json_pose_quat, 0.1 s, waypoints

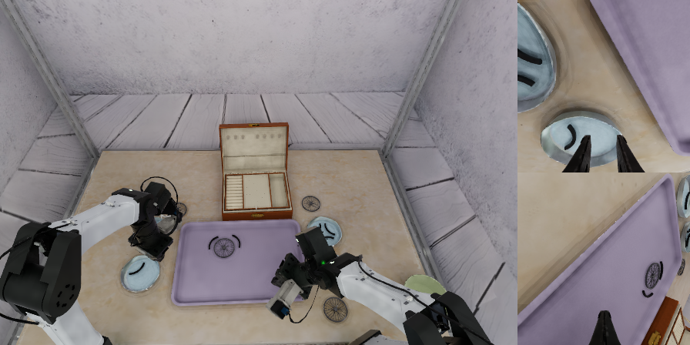R 200 -108 64, 16 62 -77, 45 64 62, 0. L 280 226 54, -5 2 -100, -51 -86 1, 24. Camera -120 -51 869, 66 -2 -75, -1 -100 1
{"right": {"position": [0.200, -0.108, 0.064], "rotation": [0.002, -0.246, -0.907, -0.342], "gripper": 0.000}, "left": {"position": [0.280, 0.226, 0.054], "rotation": [0.002, -0.964, 0.264, 0.026], "gripper": 0.024}}

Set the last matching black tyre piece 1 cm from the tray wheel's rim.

{"right": {"position": [0.200, -0.108, 0.063], "rotation": [0.000, -0.252, -0.906, -0.341]}, "left": {"position": [0.270, 0.260, 0.065], "rotation": [0.000, -0.954, 0.300, 0.002]}}
